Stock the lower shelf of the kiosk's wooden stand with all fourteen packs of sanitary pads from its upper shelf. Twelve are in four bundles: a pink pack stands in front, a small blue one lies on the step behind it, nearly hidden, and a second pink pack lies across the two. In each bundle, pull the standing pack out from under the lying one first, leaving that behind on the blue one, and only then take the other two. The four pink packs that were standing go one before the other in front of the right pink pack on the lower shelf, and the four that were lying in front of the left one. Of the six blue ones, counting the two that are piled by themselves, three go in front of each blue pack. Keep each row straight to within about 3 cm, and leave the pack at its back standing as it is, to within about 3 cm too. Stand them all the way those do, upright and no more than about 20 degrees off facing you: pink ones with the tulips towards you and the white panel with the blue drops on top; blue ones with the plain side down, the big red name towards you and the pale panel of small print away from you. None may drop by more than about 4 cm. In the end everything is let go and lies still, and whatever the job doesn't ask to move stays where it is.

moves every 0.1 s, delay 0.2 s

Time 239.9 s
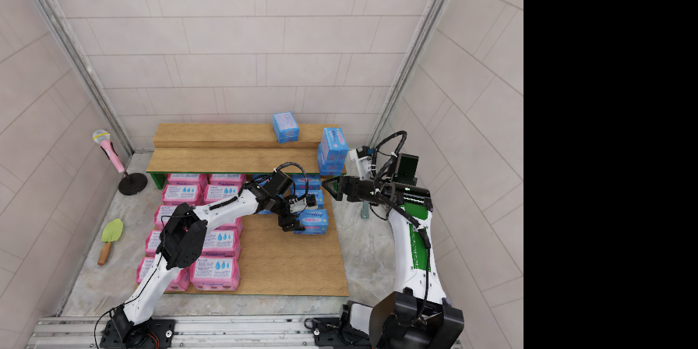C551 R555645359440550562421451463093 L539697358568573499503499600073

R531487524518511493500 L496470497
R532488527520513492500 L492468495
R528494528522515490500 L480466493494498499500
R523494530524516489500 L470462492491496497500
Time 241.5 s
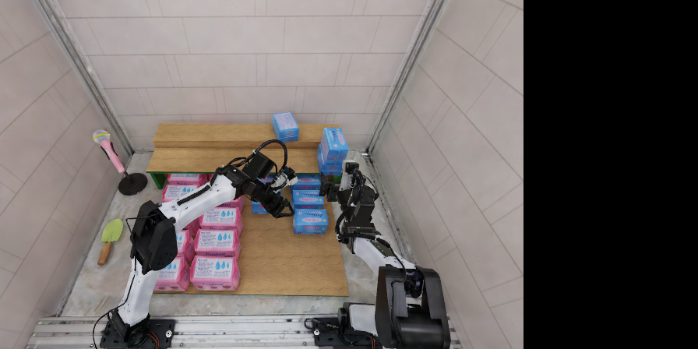C551 R564659382491510599400496491093 L523676359568573500460537584073

R501479506508503499500 L486476489483477503500
R501479505507502499500 L486474490484477503500
R500480505507501499500 L486469489485477502500
R500482505506501499500 L487466489487478501500
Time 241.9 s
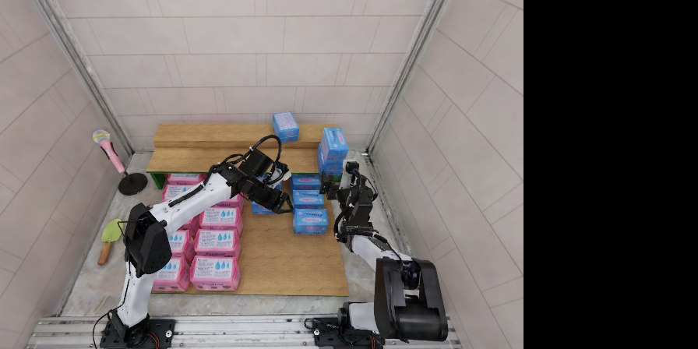C551 R565659383494508600400497495093 L520672357565576502442548565073

R500484504505501499500 L489469490490483501500
R500491503503501499500 L489472490492485501500
R500498501 L490476491493487501500
L489477490493488501500
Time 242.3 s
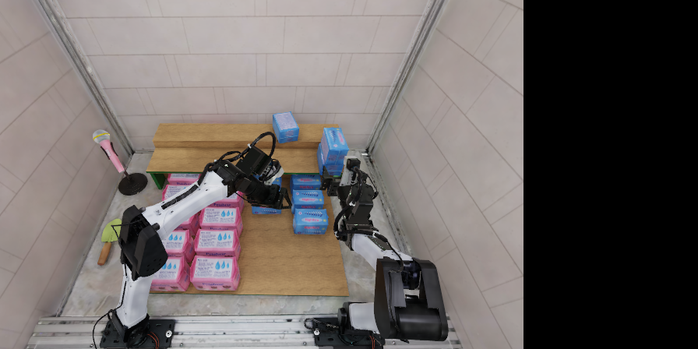C551 R565654385495503600400498495093 L518668355563577504430555545073

R500502500 L491478491496491500500
R500502500 L491476492497491500500
R500502500 L491475492497491500500
L492478492497492500500
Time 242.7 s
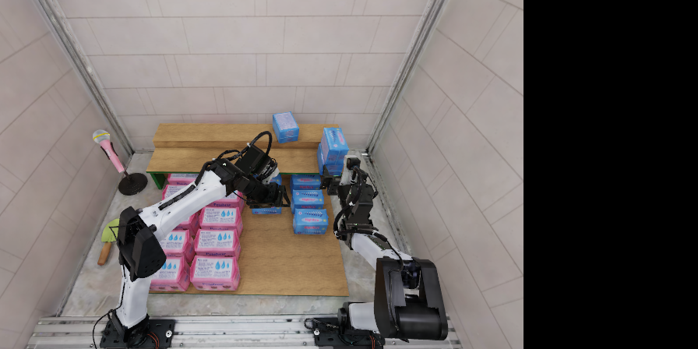C551 R565654385496502600400499496093 L516667354562579505425557534073

L493479492498493500500
L494480493499496500500
L494480493
L495480494
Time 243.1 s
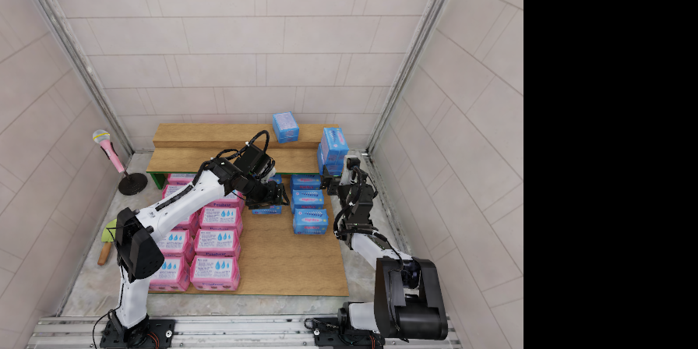C551 R565654385496502600400499496093 L515665354561579506422558524073

L495482494
L495482495
L495482495
L496483496503500500500
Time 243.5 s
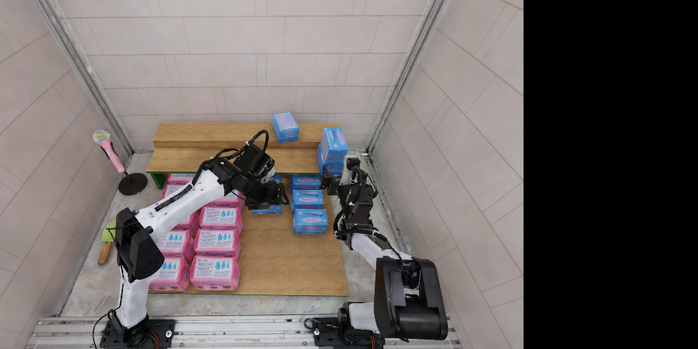C551 R565654385496502600400499496093 L515664353561579505422558522073

L497488496
L499495498
L499503500
L500505501
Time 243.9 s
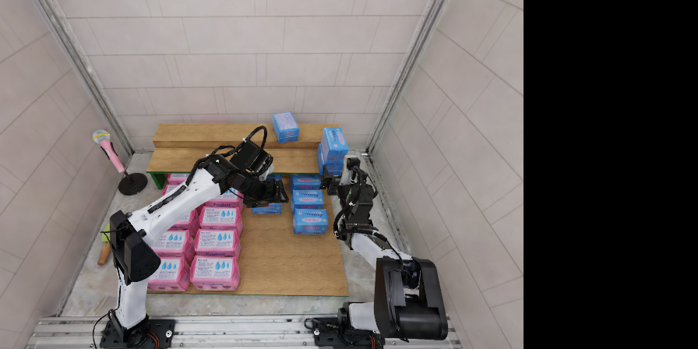C551 R565654385496502600400499496093 L514659352561579508422558524073

L501505501
L501505501
L501504501
L501504501
L501504501
L501504501
L501504501
L501504501
L501504501
L501504501
L501504501
L501503501
hold
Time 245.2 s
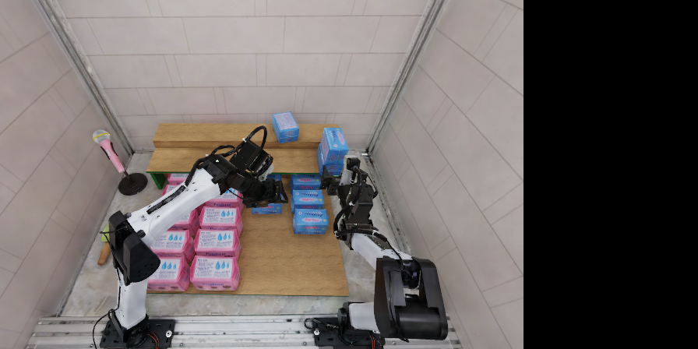C551 R565654385496502600400499496093 L514659352561579508422558524073

hold
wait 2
R500500505
R500500511
R500498522
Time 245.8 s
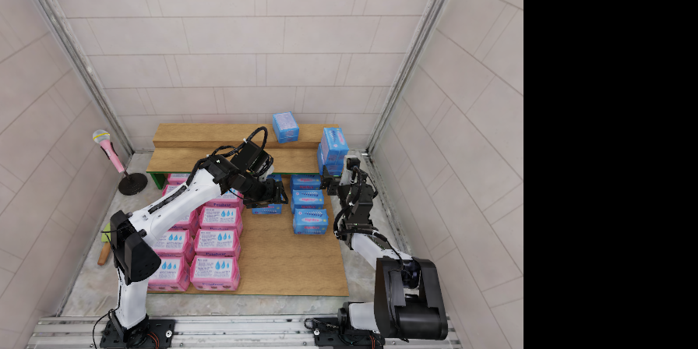C551 R565654385496502600400499496093 L514660352560579507422557524073

R501493527
R500489526503500500500
R500489522503500500500
R500488518504500500500
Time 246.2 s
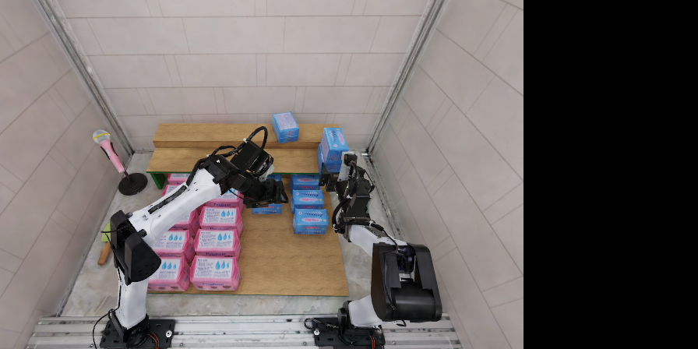C551 R565657390496505600400499496093 L514660352561579508422558524073

R500489516504500500500
R500490513503500500500
R499489512504500500500
R499488510504500500500
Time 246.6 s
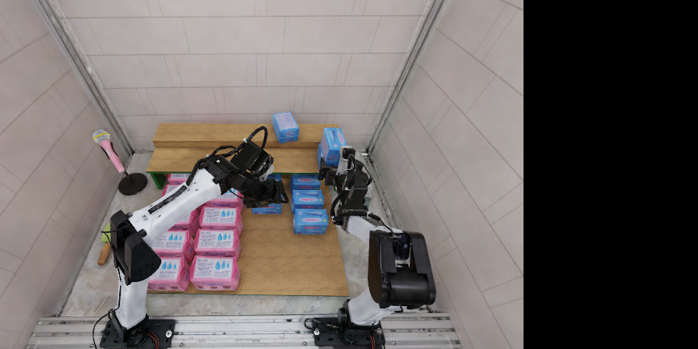C551 R565657397496506600400499496093 L514660352561579508422558524073

R499490510503500500500
R499490510503500500500
R499489510503500500500
R499491507503500500500
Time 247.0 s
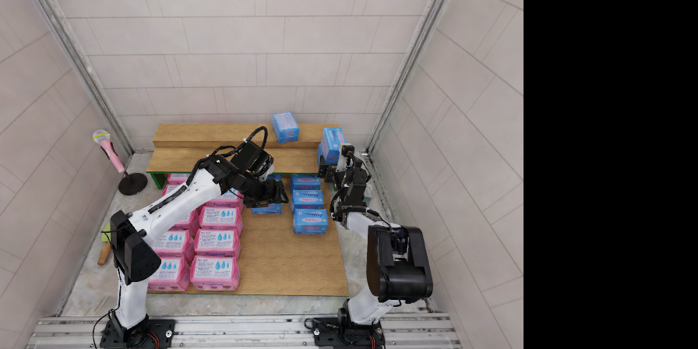C551 R565657400496505600400499496093 L514660352561579508422558524073

R499492504
R499493502
R499492502
R499492502
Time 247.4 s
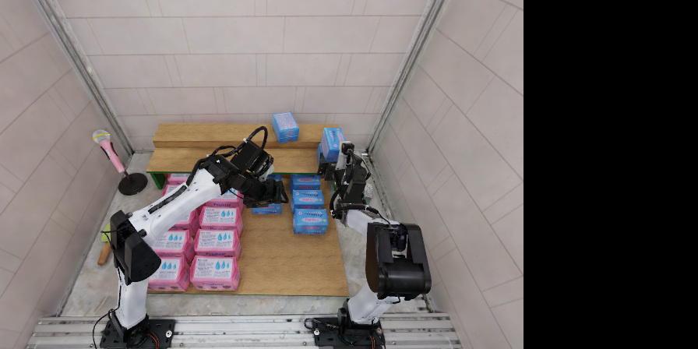C551 R565656401496505600400499496093 L514660352561579508422558524073

R499492502
R499493502
R499494502
R499496501
R499497500
hold
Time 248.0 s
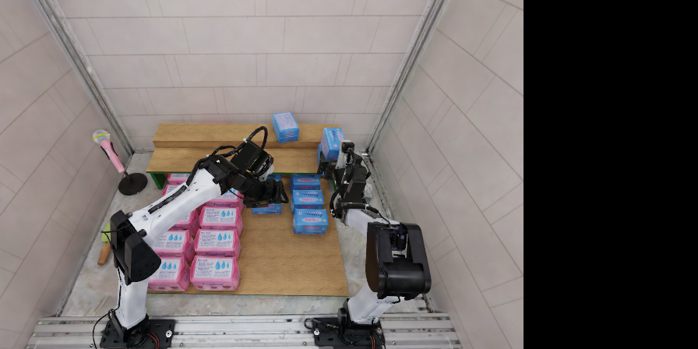C551 R565655402496503600400499496093 L514660352561579508422558524073

hold
hold
hold
R501500500500500500460 L500500500500500500520
R501500500500500500460 L500500500500500499520
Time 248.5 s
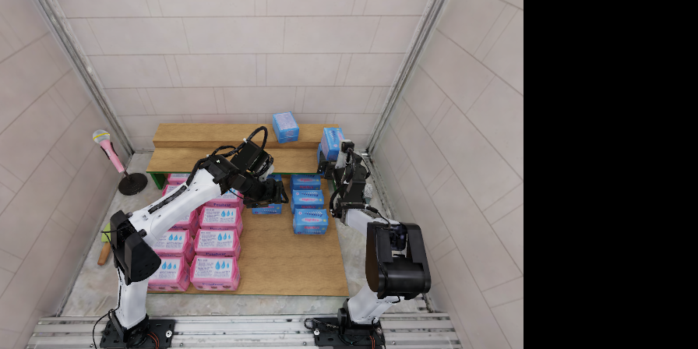C551 R565654402496503600400499496093 L514660352561579508422558524073

R500500500500500500460 L500500500500500499510
R500500500500500500460
R500500500500500500460
R500500500500500500460
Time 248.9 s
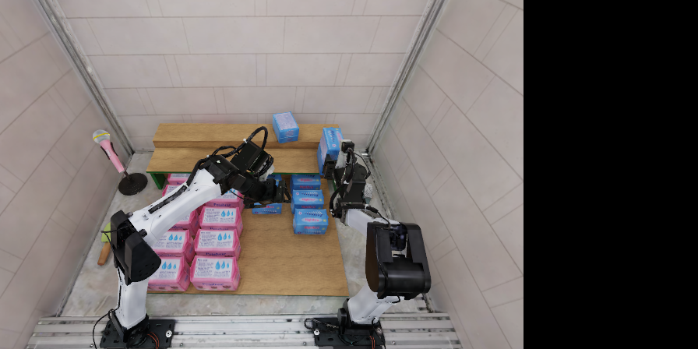C551 R565654402496502600400499496057 L514660352561579508422558524092

R500500500500500500460 L499498499
L499498499
L499497499
L497495500499499500500
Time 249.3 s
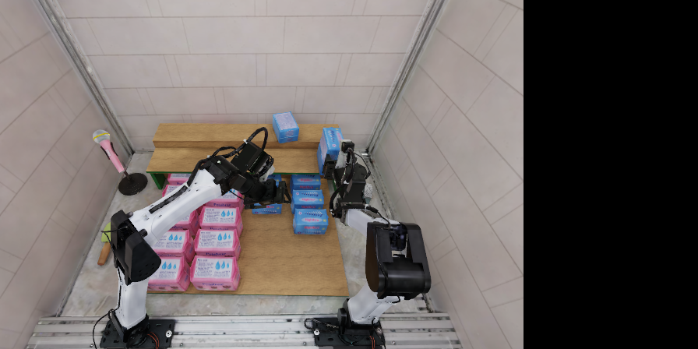C551 R565654402496502600400499496057 L514661352561579507422558524092

R500499500 L496494500499497500500
R500491499 L492490500497494499500
R500483498 L488487500495491499500
R499472495500499499490 L483484501493489498500
R498462492500499498490 L479482501492487498500
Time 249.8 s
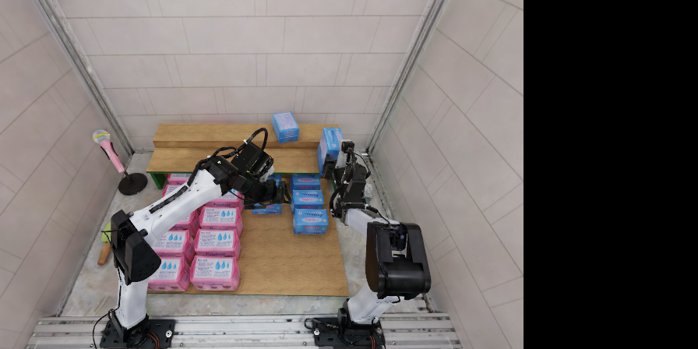C551 R565654402496503600400499496057 L514661352561579507422558522092

R489460484501497494490 L478482500491487498500
R481465478500495491490 L479485498490487499500
R471481472498494489490 L482488496490488500500
R466493469496494488490 L484490496491489500500
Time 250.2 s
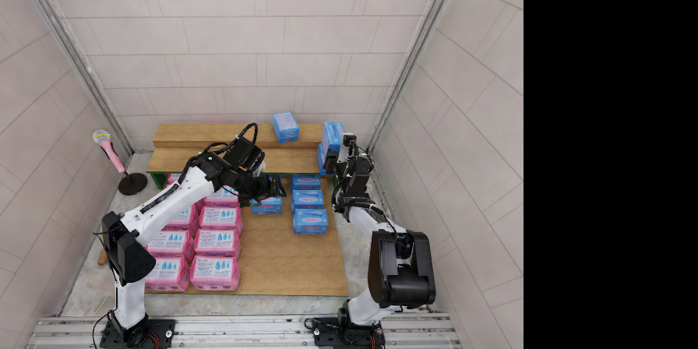C551 R564646400495504600400501495057 L510656354562578509422561510092

R468503468495495488490 L485488496492490499500
R471511465494496488490 L485486496493490499500
R475514465494496487490 L484485497494490499500
R475514464494496487490 L484486497494490499500
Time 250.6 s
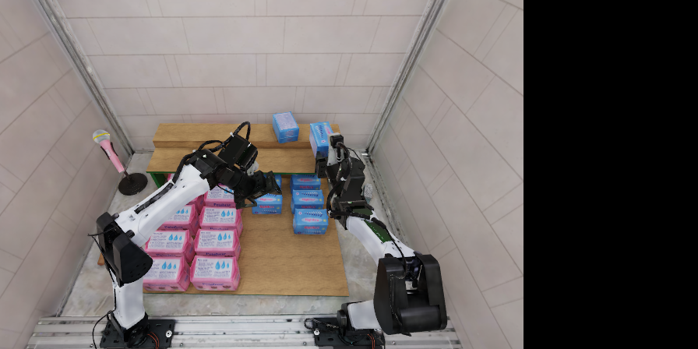C551 R552641392487506599402511486057 L506655354561578509421562498092

R485510474496498490490 L487489497495493499500
R486512473496498490490 L487490498494493499500
R485515471495498489490 L486491498494492500500
R479519464494497487490 L484490498493491500500
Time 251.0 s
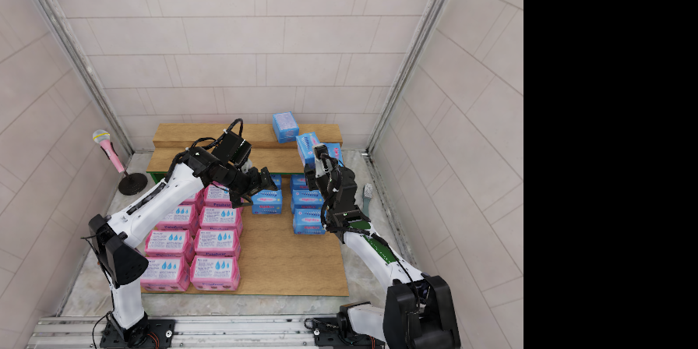C551 R543644383481511598404521479057 L503652354562578510423563490092

R485513472496498490490 L486489498495493499500
R489515473496498490490 L486487499496492499500
R490520472495499489490 L486485499496492498500
R483525466494497488490 L485486498495491499500
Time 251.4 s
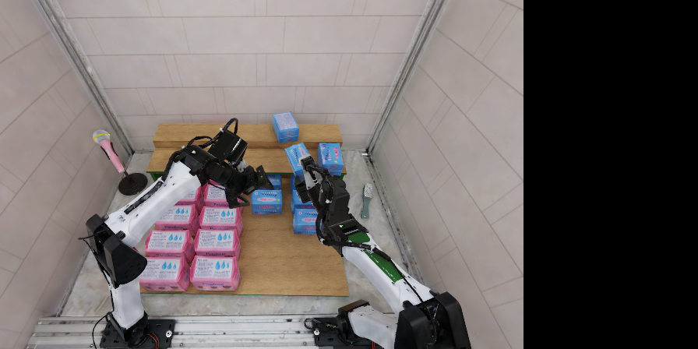C551 R535647374477517596408529473057 L501652354561578510424562482092

R488519473496498490490 L487489498495493499500
R491518474496498490490 L488489497495493499500
R491519472496498489490 L489488496495492499500
R485522465495496488490 L488486496495491499500
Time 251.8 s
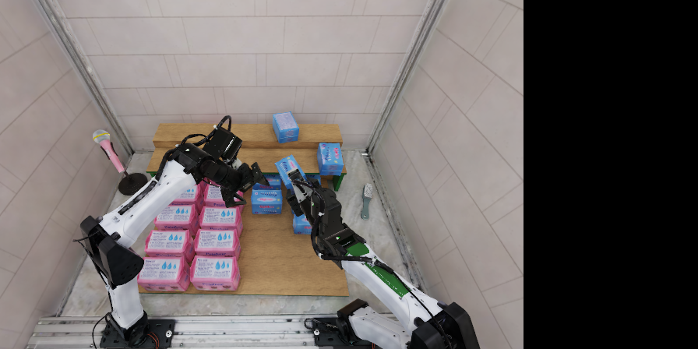C551 R529652365474524594413537467057 L498650355561578511426562475092

R491517473496497490490 L490487496496493499500
R493516474496498490490 L491488495495493499500
R491516472496498489490 L493489493495492499500
R485516466496496488490 L495488491494491499500
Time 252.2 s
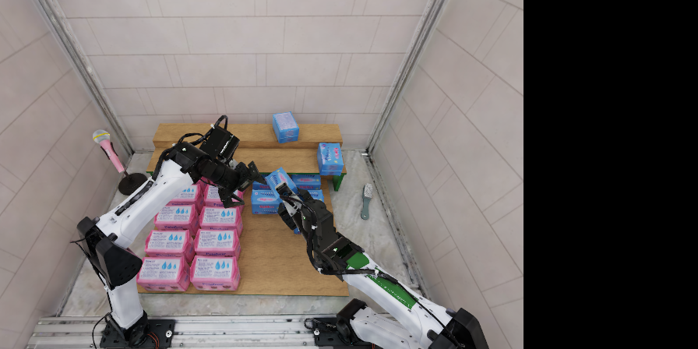C551 R522656356470529591419543460057 L496650354561578511427561469092

R486515467497496489490 L498489485495491500500
R493513474498498490490 L500492482495491501500
R497511480498499491490 L501496480495492503500
R501508486499501493490 L500499484496493503500
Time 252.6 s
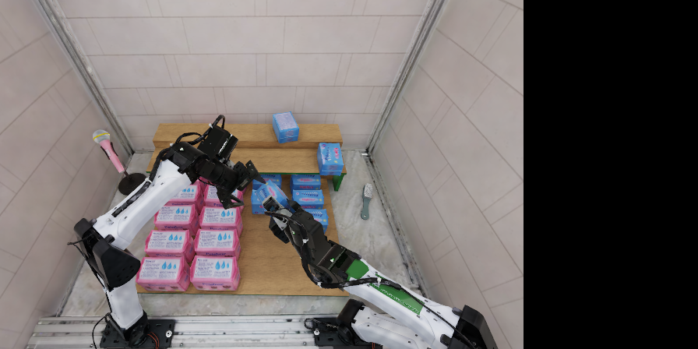C551 R514658346466535587427549452057 L496648353562578512431561461092

R502506489499501495490 L499504489497493504500
R503502492500501496490 L499507491498494504500
R502501493 L500506492499495504500
R502499494 L502504493500495503500
